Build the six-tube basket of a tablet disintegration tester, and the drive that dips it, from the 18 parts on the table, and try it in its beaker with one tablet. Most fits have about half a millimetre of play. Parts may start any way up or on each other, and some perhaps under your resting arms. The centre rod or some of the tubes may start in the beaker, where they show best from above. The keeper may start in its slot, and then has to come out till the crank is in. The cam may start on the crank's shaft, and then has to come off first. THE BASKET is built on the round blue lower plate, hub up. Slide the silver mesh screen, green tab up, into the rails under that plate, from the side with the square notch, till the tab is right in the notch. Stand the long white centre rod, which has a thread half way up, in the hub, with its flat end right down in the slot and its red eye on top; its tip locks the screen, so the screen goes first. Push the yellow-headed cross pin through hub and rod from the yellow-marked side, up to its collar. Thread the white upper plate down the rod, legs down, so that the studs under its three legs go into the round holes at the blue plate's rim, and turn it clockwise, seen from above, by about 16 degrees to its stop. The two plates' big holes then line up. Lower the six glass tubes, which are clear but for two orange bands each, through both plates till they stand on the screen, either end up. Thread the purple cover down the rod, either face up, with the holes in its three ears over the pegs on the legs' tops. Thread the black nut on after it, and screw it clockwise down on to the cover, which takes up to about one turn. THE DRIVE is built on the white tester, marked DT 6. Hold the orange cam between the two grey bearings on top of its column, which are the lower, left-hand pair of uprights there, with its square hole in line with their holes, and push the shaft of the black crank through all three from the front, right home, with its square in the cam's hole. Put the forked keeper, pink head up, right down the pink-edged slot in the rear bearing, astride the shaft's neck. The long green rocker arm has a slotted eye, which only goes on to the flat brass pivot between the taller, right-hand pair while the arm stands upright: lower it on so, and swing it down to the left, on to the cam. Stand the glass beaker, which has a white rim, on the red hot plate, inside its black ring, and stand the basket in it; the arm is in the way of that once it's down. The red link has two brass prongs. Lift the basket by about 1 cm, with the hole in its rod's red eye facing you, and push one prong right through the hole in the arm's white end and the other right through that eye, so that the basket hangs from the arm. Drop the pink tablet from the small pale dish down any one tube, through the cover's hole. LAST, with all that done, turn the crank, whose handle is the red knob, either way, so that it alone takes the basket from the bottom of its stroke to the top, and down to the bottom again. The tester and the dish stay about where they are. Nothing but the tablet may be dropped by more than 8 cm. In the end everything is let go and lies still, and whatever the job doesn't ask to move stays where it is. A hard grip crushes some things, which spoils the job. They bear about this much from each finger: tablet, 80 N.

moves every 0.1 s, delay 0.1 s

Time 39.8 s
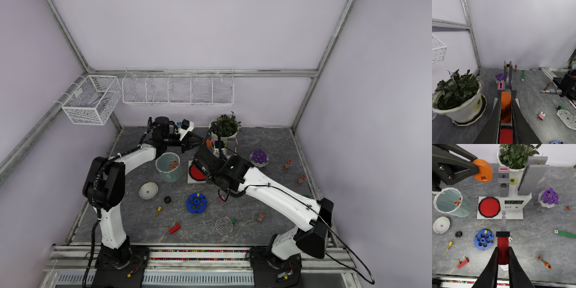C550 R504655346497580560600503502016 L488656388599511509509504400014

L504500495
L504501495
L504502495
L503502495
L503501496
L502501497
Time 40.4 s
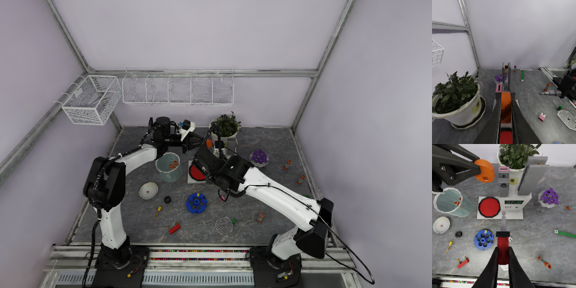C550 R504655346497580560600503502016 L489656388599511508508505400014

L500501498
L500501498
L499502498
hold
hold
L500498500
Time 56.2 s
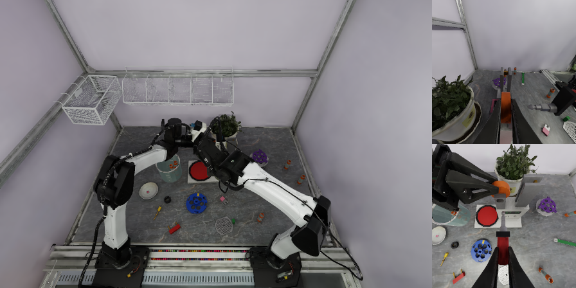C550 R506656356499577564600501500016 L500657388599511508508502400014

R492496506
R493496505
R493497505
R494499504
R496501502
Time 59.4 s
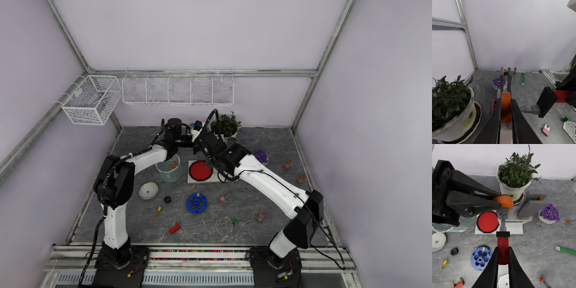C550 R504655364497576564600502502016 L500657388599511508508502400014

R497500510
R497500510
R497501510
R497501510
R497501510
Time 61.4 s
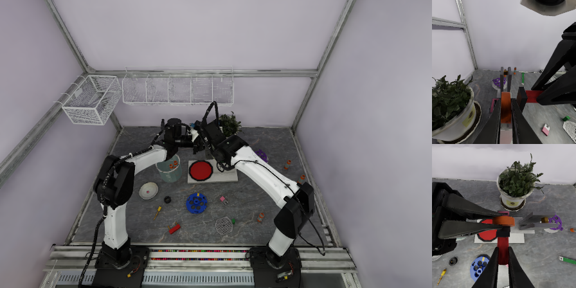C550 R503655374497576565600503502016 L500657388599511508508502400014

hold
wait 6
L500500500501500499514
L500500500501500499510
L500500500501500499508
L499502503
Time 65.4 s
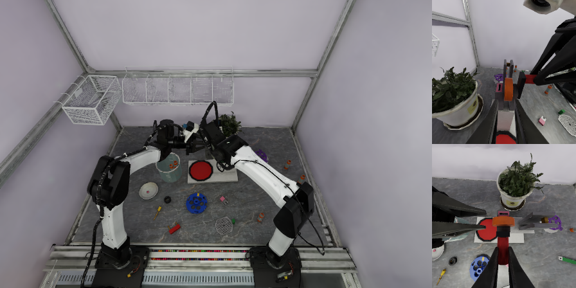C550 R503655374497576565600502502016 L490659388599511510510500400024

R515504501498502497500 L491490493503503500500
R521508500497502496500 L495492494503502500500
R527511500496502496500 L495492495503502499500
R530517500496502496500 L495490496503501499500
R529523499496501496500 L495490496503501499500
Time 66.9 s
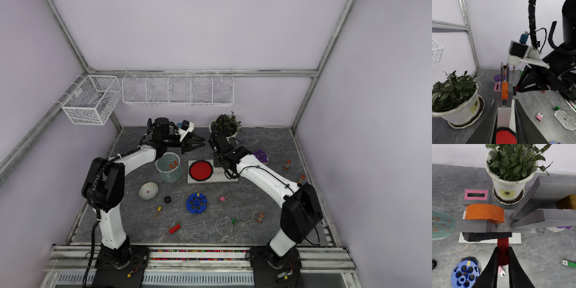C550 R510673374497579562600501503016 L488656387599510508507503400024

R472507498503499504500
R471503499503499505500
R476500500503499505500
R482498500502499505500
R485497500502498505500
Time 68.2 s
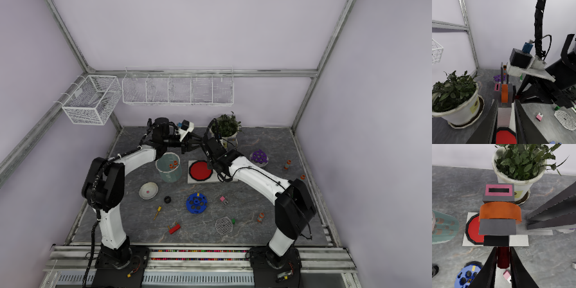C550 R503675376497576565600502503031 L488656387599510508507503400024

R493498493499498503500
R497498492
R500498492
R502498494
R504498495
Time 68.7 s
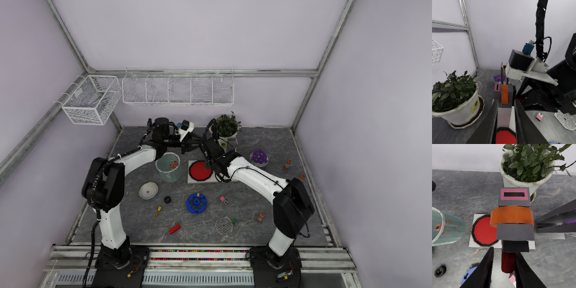C550 R500675375493576565600506504032 L488656387599510508507503400024

R504498496
R504498496
R503499497
R502501498
R502503499
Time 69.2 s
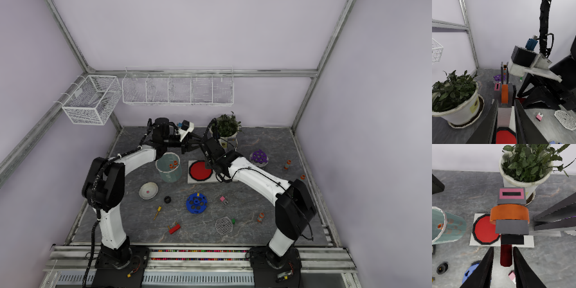C550 R501674374493576565600506504032 L488656387599510508507502400024

R501504500
R501503500
R501503500
R501503500
R501503500
R501502500
hold
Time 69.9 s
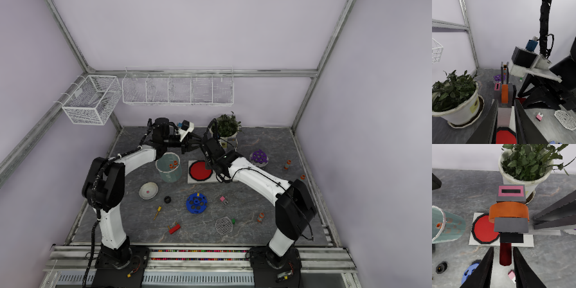C550 R501674374493576565600505504032 L488656387599510508508502400024

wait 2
R501491493
R502482484
R508477471498499498500
R515474463497498497500
R529489452493496492516
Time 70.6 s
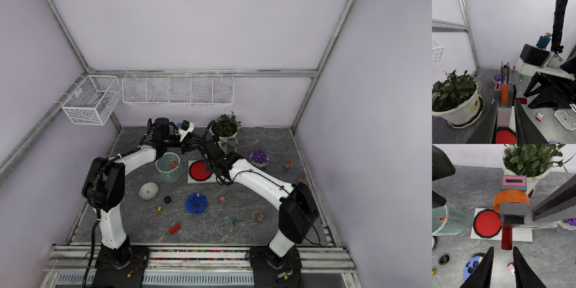C550 R502670367492578563600504507032 L488656387599510508508502400024

R540508443488493487516
R547528435481489481509
R548537433476486478500
R542544436470482476500
R538548439465479476500
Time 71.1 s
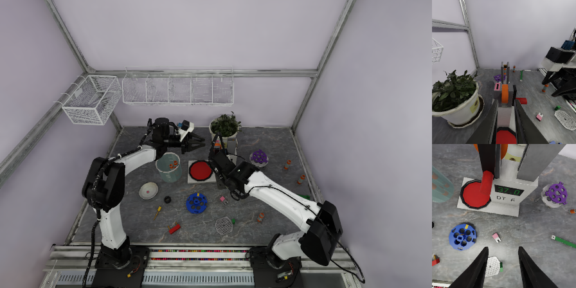C550 R517676345502589546598489519048 L488656387599510508508502400024

R525552454460476477500
R514554467456475478500
R494554491454476481500
R477547508455478486500
R467533521462482493500
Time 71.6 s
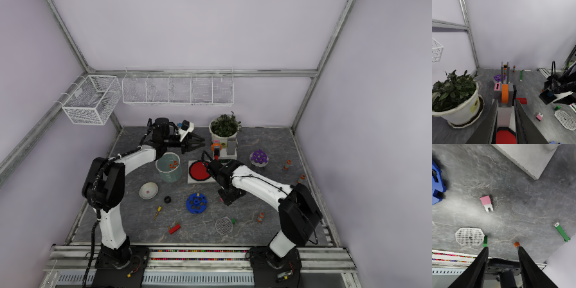C550 R521695337521598504585480549048 L488656387599510508508502400024

R468524521468485496500
R479513512474489497500
R487506504478492497500
R499501494482496496500
R506499489486498496500
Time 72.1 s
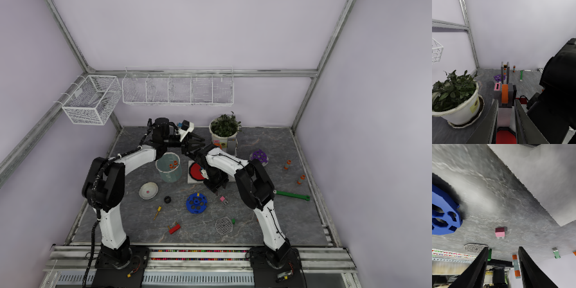C550 R506705351526595481575493566048 L488656387599510508508502400024

R509498486489499496500
R509498488490500497500
R507499490491500498500
R506500491492500498500
R505500493493500498500
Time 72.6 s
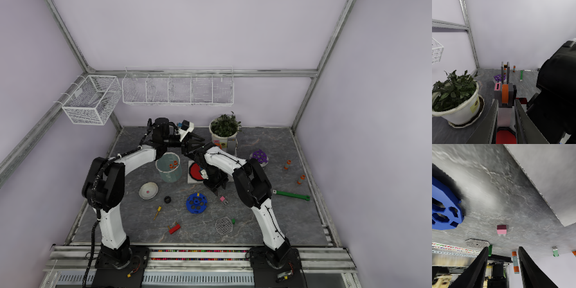C550 R508704349527593476574496567048 L488656387599510508508502400024

R504501495495500498500
R502500497
R501500498
hold
hold
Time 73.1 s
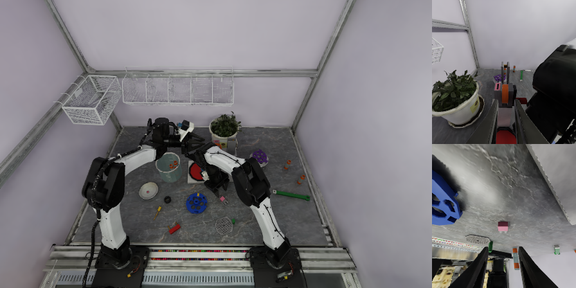C550 R509705347529591471574498567048 L488656387599510508508502400024

hold
R501511498
R501522496501499499500
R502529495
R501531497
R499527500
R498524501
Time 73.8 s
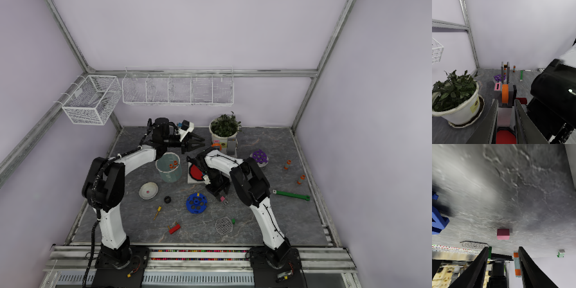C550 R511712345531590469574498567048 L488656387599510508508502400024

R498517502
R498512502
R498508501
R499506501
R500506500
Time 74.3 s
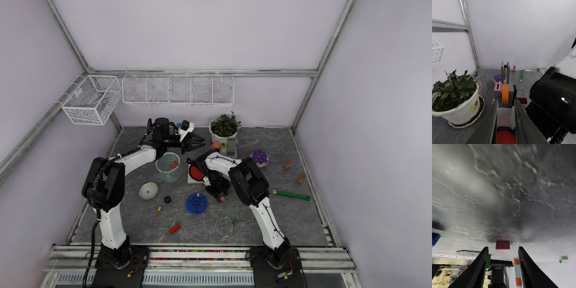C550 R510715346529591471574497567048 L488656387599510508508502400024

R500505499
R500505499
R499503499
hold
hold
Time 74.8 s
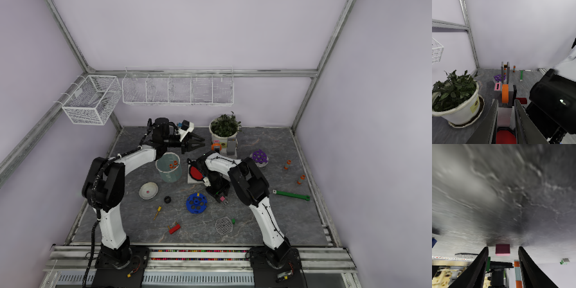C550 R510716346529591471574497567048 L488656387599510508508502400024

hold
hold
hold
R501500500500500500460
R501500500500499500460
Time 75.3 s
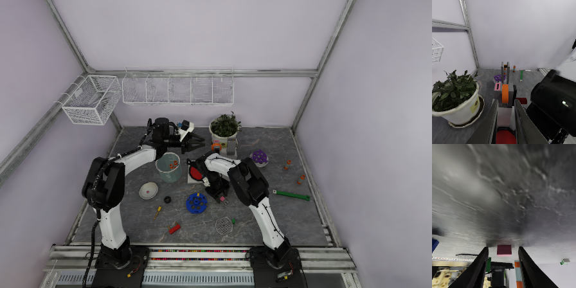C550 R510716346529591472574497567039 L488656387599510508508502400024

R501499500500499500472
R500499501500499500482
R500499501500500500482
R500499501500500500482
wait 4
R501488500503500501490
R502477500506500502490
R505472499519502506490
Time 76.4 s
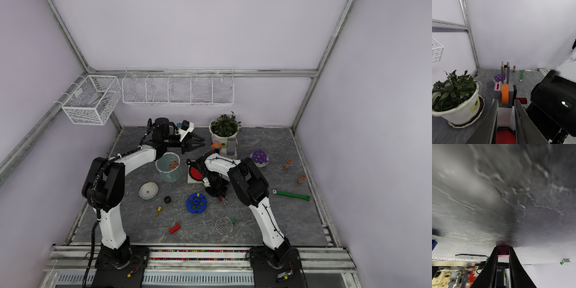C550 R510716345530591472574497567019 L488656387599510508508502400024

R507468499531504511490
R504462504542506516490
R497461517549509521490
R492456528551512523490
R491451534551515524490
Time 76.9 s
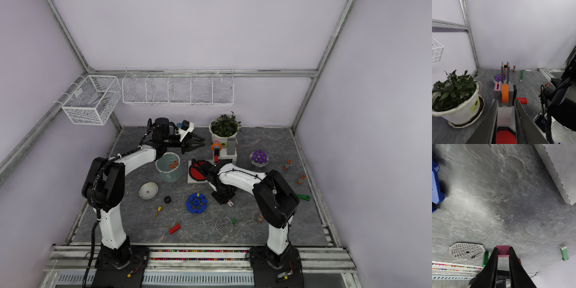C550 R517704340517598511578480559019 L488656387599510508508502400024

R489439541550517525490
R489429543549518526490
R489420549547519527490
R490415551544519527490
R489415553540518526490
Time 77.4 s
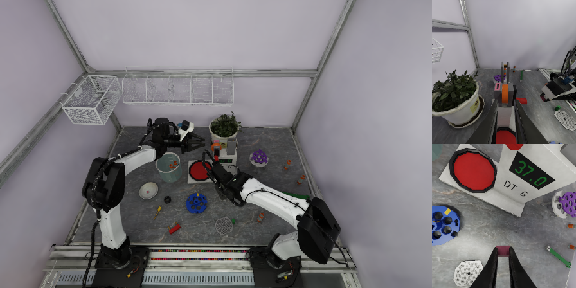C550 R515685349501584555590476535019 L488656387599510508508502400024

R487412555536517526490
R483408560534516526490
R483406564533515526490
R481419567528513523490
R479431568524511520490
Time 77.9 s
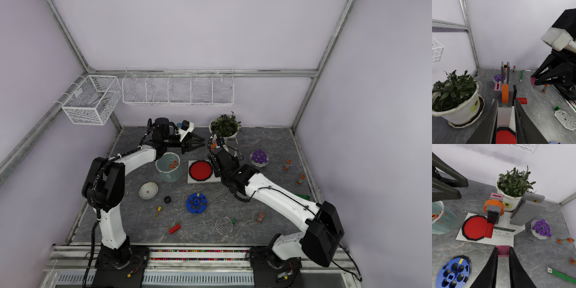C550 R509658370496557582599490511019 L488656387599510508508502400024

R479450564520508517490
R479463559517506514490
R486480540513504511490
R491488526512502509490
R496487513510501508490
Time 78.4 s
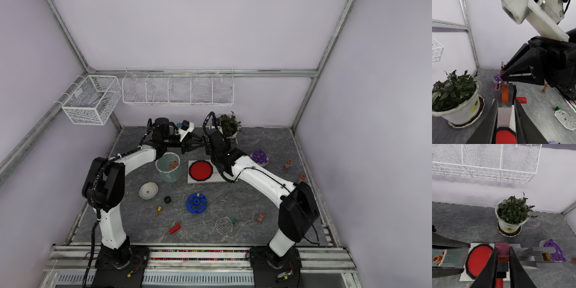C550 R502654388498548588600498503019 L488656387599510508508502400024

R499486509508501507490
R499487509508501506490
R499486509508501506490
R499487509507501506490
R500487508506501506490
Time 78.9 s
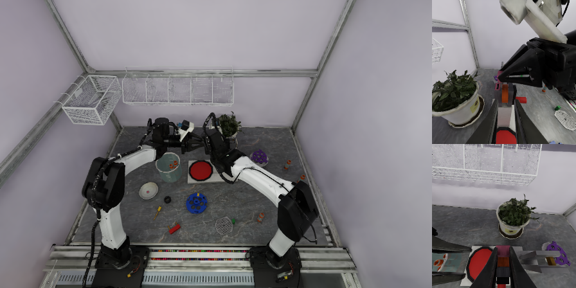C550 R502654389497545589600500503019 L488656387599510508508502400024

R500487507506501505490
R499489504505500504490
R498491502504500503490
R499493501502500502490
R500495500
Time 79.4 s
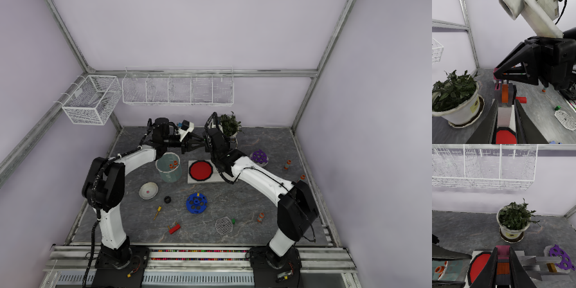C550 R502652391496541591600503502019 L488656387599510508508502400024

R500496500
R500497499
R500497499
R500497500
R500497499
R500497499
R500497500
R500497500
R500497499
R500497500
R500497500
R500497500
R500499499
hold
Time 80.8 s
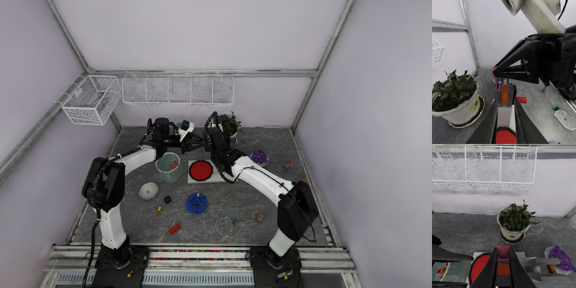C550 R502651391496541591600504502019 L488656387599510508508502400024

hold
R501505499501499500490
R501510499
R501510499
R501508499
R500503500
R500502500
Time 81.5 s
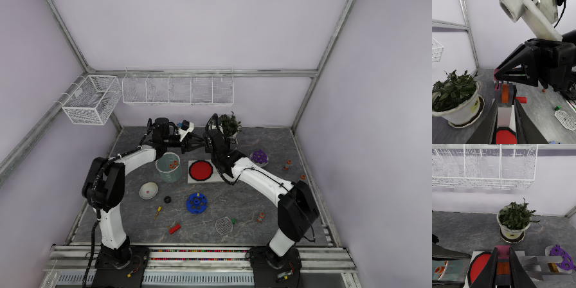C550 R502653391496541591600504503019 L488656387599510508508502400024

R500503500
R500503500
R500503500
hold
hold
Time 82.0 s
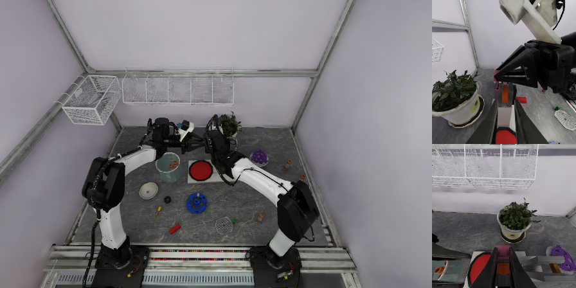C550 R502654391495540591600504503019 L488656387599510508508502400024

hold
hold
hold
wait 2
R501502499501500500490
R502503499
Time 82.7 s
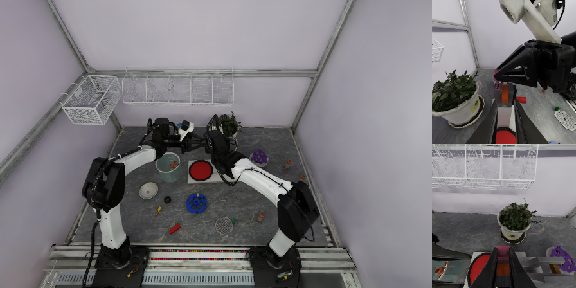C550 R502653391495540592600504503019 L488656387599510508508502400024

R501502500
hold
R499498501
hold
hold
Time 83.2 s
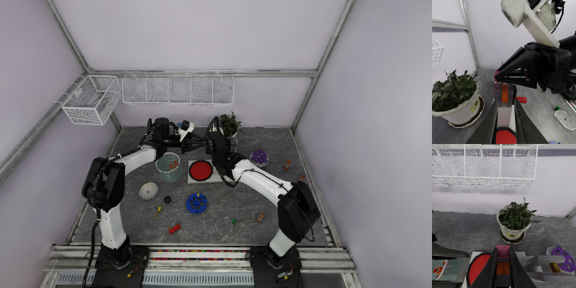C550 R502654391495539592600504503019 L488656387599510508508502400024

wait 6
R500503500
R500506500
R500506500
R500509500
R500510500
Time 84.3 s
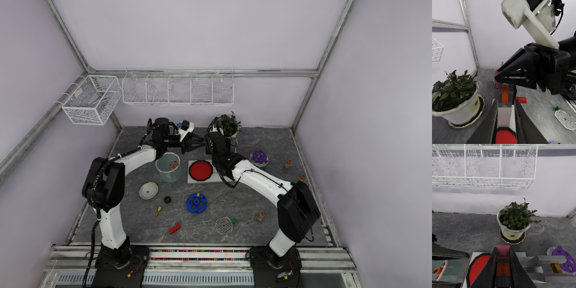C550 R502655391495538592600505504019 L488656387599510508508502400024

R500510500
R500511500
R499511501
R500511500
R500513501
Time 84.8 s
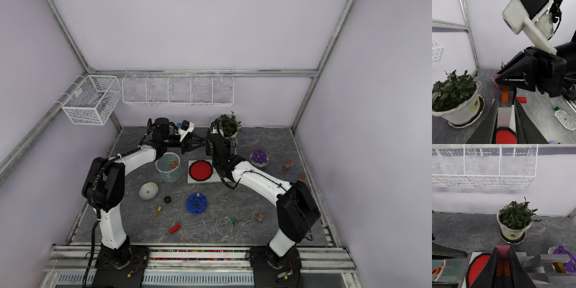C550 R502657391495538592600505504019 L488656387599510508508502400024

R499515501
R499514501
R499513501
R499512501
R500512501
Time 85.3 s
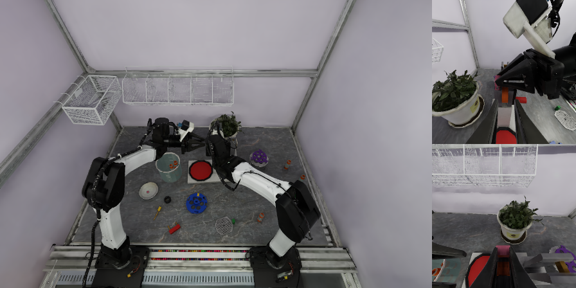C550 R502658391495537593600506504019 L488656387599510508508502400024

R500512501
R499512501
R499511501
R500510501
R500508500
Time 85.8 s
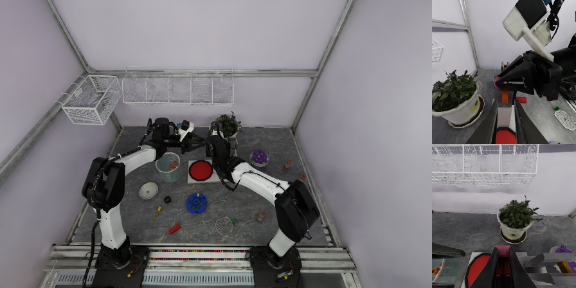C550 R502659391495538593600505504019 L488656387599510508508502400024

R500506500
R500503500
R500502500
R500502500499500499514
R500502500499500500513
R500502500499500500512
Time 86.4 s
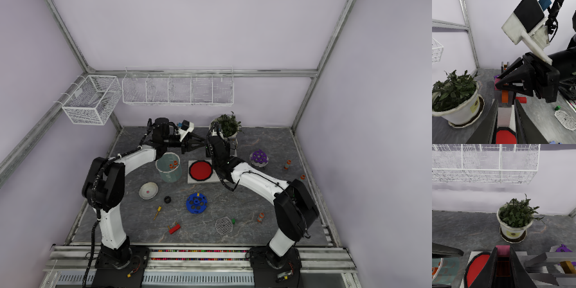C550 R502661391495539592600504504031 L488656387599510508508502400024

hold
R501497499
R501496499
R501496499
R501496500
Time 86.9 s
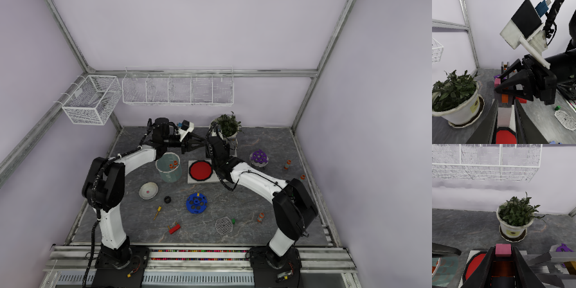C550 R502662391495540592600503504031 L488656387599510508508502400024

R500495500
R500495500
R499495499
R499495500
R500495499
R500495500
R500495500
R500495500
R500496500
R500497500
R500498500
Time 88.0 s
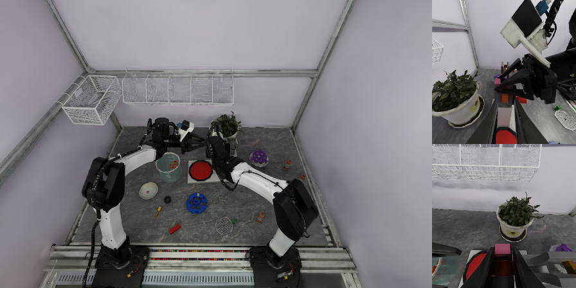C550 R502661391495539592600504504031 L488656387599510508508502400024

hold
hold
R500486500 L495510489499498502476
R500474500 L490519479498495503476
R502470493498496494511 L482534461497491506493
R505475485495492488511 L477534451501489508500
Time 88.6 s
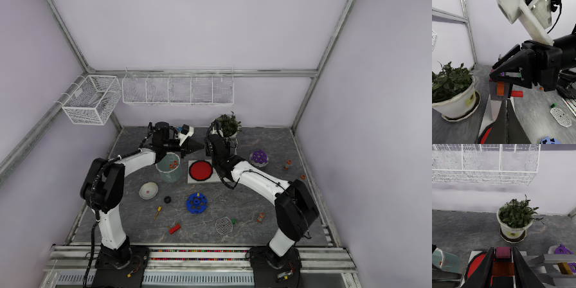C550 R502654391494538592600505504036 L485666380598515509511494401000

R510497470488484477506 L474533446504487510500
R511516460482477468500 L473534448506487512500
R513532452479471463500 L472539449506487513500
R513541449477467461500 L472544450505487515500
R514548445476464462500 L472547450504487516500
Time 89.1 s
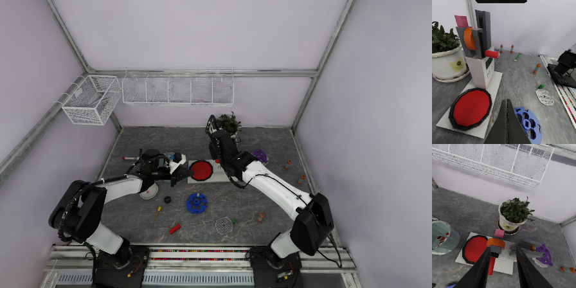C550 R506651378486553583594480529042 L473683355592531522526493404000

R515556442475461463500 L471547450504488517500
R516562438474458466500 L473543456503489516500
R517562436474456469500 L474541461502490516500
R517561433474453475500 L479533472502492514500
R516560430474451479500 L483528478501493512500
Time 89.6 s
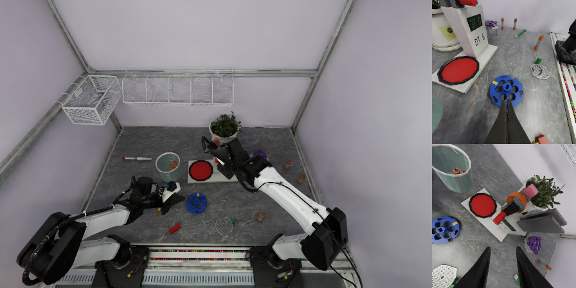C550 R513665359477579557559465572042 L463699335582547532536500407000

R516563427474450485500 L488518489501495508500
R515563424474449490500 L492512495501497505500
R515563424475450497500 L495507499501498503500
R514561425477451503500 L496505499
R510554433480457508500 L496505498
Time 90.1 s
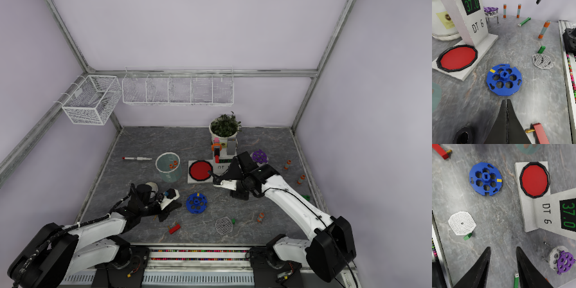C550 R522687337468593517508485598042 L461702333578551535539502408000

R506547440483463511500 L497505498
R501535454488471511500 L498503498
R499528464491478510500
R497517475493485508500
R497511482493490505500
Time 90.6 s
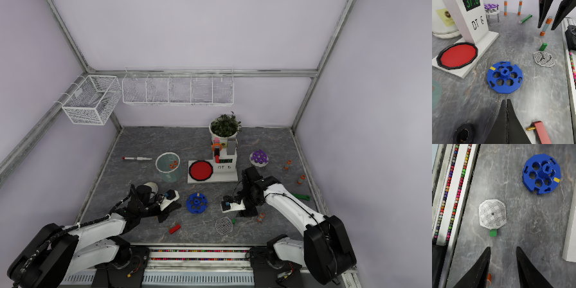C550 R524701324457590496478494597042 L460703332577552536540504408000

R498507485493494503500
R500507485492496502500
R501507485492497501500
R501508485492497501500
R501507485492498500500
